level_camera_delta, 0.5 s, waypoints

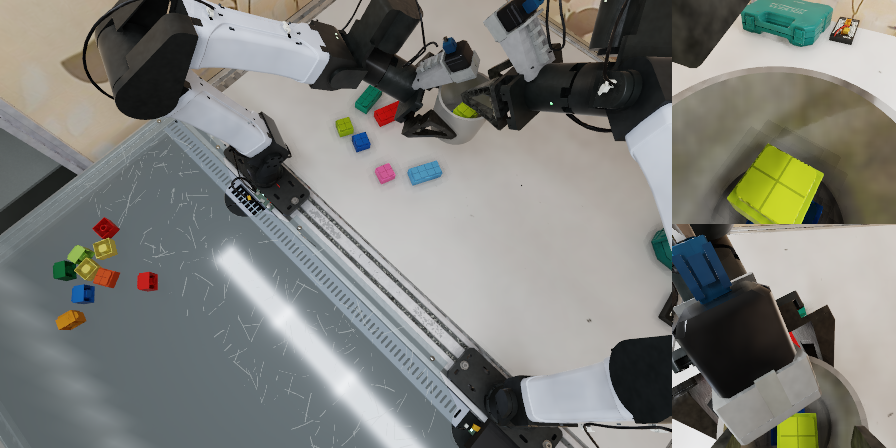R 212 456 350, -51 67 55, 74 1 68, 57. L 195 535 359, 88 39 -27, -29 -1 -96, 88. Camera 714, -1 96 29, 100 1 0

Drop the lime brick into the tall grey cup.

R539475422501499500501 L500500500500500500459
